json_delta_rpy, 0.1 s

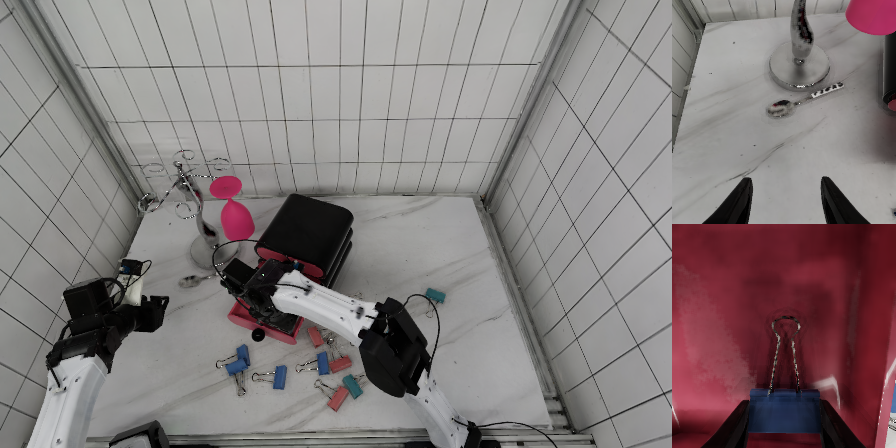R 279 68 101, 26 0 -97, -39 -92 -11, 49. L 295 350 158, 75 -7 -65, -9 -100 0, 51. Camera -115 -57 901, 65 -1 -76, -1 -100 0

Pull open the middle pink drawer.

{"right": {"grip": 0.67}, "left": {"position": {"x": -1.0, "y": -0.7, "z": -2.0}, "rotation": {"roll": -0.1, "pitch": 0.3, "yaw": -0.2}, "grip": 0.57}}
